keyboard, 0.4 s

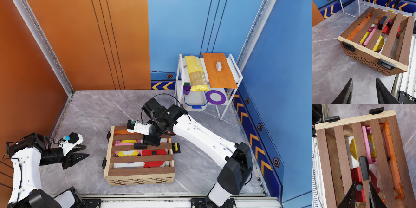R -53 670 365, -47 88 5, 14 1 99, 22. L -317 691 323, 70 58 41, 51 0 -86, 40. Camera 891, -1 76 65, 100 1 0

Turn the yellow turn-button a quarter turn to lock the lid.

R> d20 f1 k5 e9 l2 x1 L> x1
